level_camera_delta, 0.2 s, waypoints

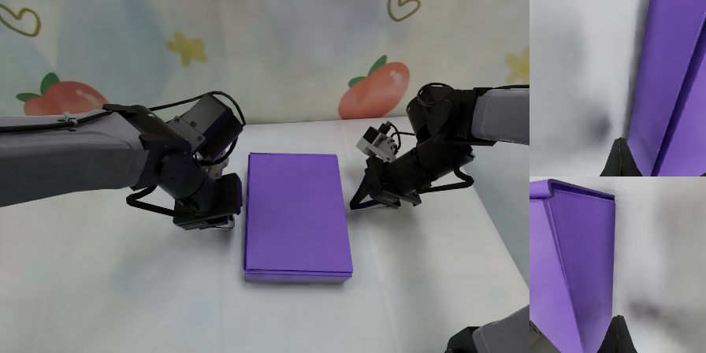R 195 505 263, -51 86 -6, 86 51 5, 0. L -30 504 222, 37 93 1, 93 -37 6, 0. Camera 541, 5 85 53, 100 -6 0

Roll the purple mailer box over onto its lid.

R498500494501504500500 L500500512499504500500
